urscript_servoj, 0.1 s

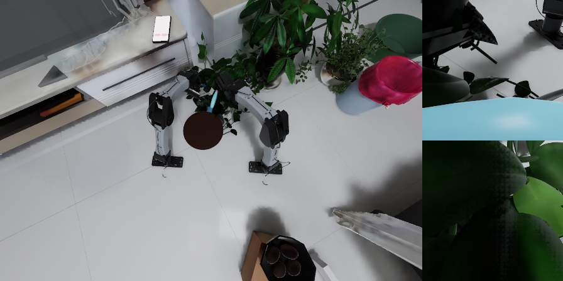R joints 38 115 102 -58 32 83, 416 -99 155, 55 -24 -80, -69 -67 -27, 50. L joints -19 128 106 -74 71 95, 348 26 156, -33 -88 -33, -94 34 1, 43. Camera -76 -12 882, 26 6 -97, 7 -100 -4
servoj([0.6610, 2.0020, 1.7878, -1.0059, 0.5580, 1.4414]) # right
rq_move(116) # right
servoj([-0.3242, 2.2324, 1.8453, -1.2834, 1.2324, 1.6617]) # left
rq_move(136) # left

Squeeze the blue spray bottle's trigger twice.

rq_move(118) # right
servoj([-0.3242, 2.2324, 1.8453, -1.2851, 1.2324, 1.6643]) # left
rq_move(255) # left
